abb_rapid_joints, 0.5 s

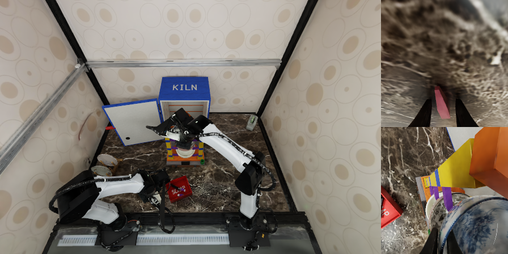R joints 46 106 110 -66 4 -36, 316 11 244, 35 30 -89, 93 -20 30, 10. L joints -55 82 33 -44 -14 83, 138 179 15, 17 16 -97, -66 75 1, 31. Camera -145 -36 907, 64 0 -77, -1 -100 0
T_ROB_R: MoveAbsJ [46.4,106.3,110.1,-66.1,3.6,-36.3], vmax, fine, tool0;
T_ROB_R: g_MoveTo 9.6;
T_ROB_L: MoveAbsJ [-55.5,81.9,33.5,-44.3,-13.8,83.0], vmax, fine, tool0;
T_ROB_L: g_MoveTo 30.8;

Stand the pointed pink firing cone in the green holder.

T_ROB_R: MoveAbsJ [46.3,106.1,109.6,-65.6,3.5,-36.4], vmax, fine, tool0;
T_ROB_R: g_MoveTo 27.2;
T_ROB_L: MoveAbsJ [-55.5,82.2,33.5,-43.9,-13.9,83.0], vmax, fine, tool0;
T_ROB_L: g_MoveTo 9.6;
